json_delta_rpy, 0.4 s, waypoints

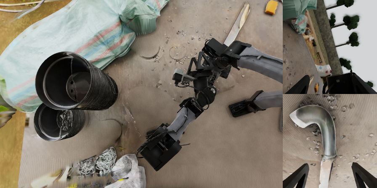R 226 -102 92, 3 4 -100, 69 72 5, 79. L 271 -12 255, 97 -22 9, -14 -22 97, 77. Camera 75 188 944, 19 10 -98, -31 -94 -16

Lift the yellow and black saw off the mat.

{"right": {"position": {"x": -8.8, "y": 1.0, "z": -11.3}, "rotation": {"roll": -2.5, "pitch": 2.1, "yaw": 5.4}, "grip": 0.85}, "left": {"rotation": {"roll": 0.1, "pitch": 0.0, "yaw": 0.0}, "grip": 0.83}}
